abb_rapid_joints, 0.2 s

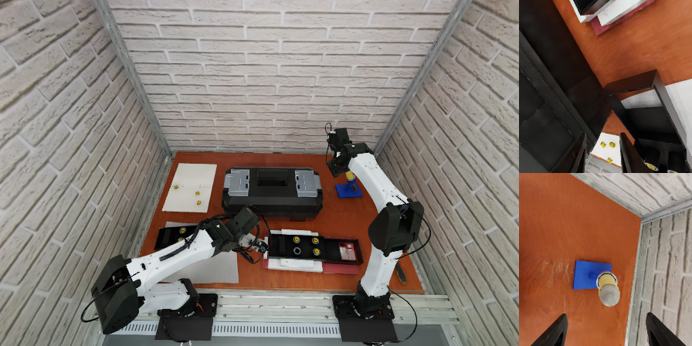R joints 12 111 109 -60 30 -14, 473 -291 222, 49 -40 -77, 17 -83 54, 67. L joints -50 70 48 -42 -21 73, 229 130 132, 54 -8 -84, -73 44 -52, 30. Camera -118 60 895, 63 0 -78, 1 -100 1
T_ROB_R: MoveAbsJ [12.1,110.9,108.9,-60.2,29.8,-13.9], vmax, fine, tool0;
T_ROB_R: g_MoveTo 66.6;
T_ROB_L: MoveAbsJ [-49.7,69.5,48.0,-41.9,-21.5,73.1], vmax, fine, tool0;
T_ROB_L: g_MoveTo 29.8;

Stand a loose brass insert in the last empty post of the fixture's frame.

T_ROB_R: g_MoveTo 66.2;
T_ROB_L: MoveAbsJ [-40.2,57.6,40.1,-37.4,-13.5,68.9], vmax, fine, tool0;
T_ROB_L: g_MoveTo 30.4;
